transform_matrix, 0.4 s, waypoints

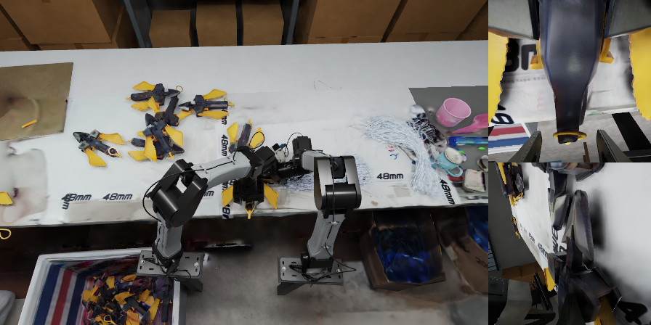R 318 -57 43, 1 86 -52, 5 -52 -85, 0. L 212 -23 45, -15 -8 -98, 4 -100 7, 54. Camera -154 -6 969, 49 1 -87, 4 -100 1
right matrix: 0.999 0.046 0.006 0.318 0.018 -0.518 0.855 -0.057 0.042 -0.854 -0.518 0.043; gripper: 0.000
left matrix: 0.987 0.043 -0.154 0.212 0.031 -0.996 -0.080 -0.023 -0.157 0.074 -0.985 0.045; gripper: 0.054

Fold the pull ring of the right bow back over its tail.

right matrix: 1.000 0.002 -0.013 0.312 0.011 -0.598 0.801 -0.067 -0.006 -0.801 -0.598 0.017
left matrix: 0.985 0.032 -0.167 0.200 0.021 -0.998 -0.067 -0.021 -0.169 0.062 -0.984 0.034; gripper: 0.052
